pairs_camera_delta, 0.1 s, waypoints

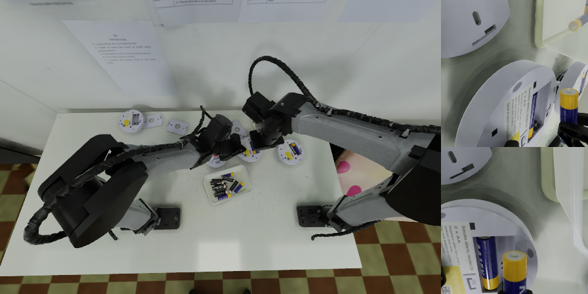R 149 -4 596, 0 32 95, 98 -20 7, 13. L 88 8 612, 74 8 66, 63 -42 -65, 0. Camera 627, 1 -34 -94

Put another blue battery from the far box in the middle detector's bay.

R: position x=-5 y=+4 z=+6 rotation rx=+0.4 ry=-0.4 rz=+0.7 grip=-13 | L: position x=-11 y=+13 z=+16 rotation rx=-2.5 ry=-3.7 rz=+0.1
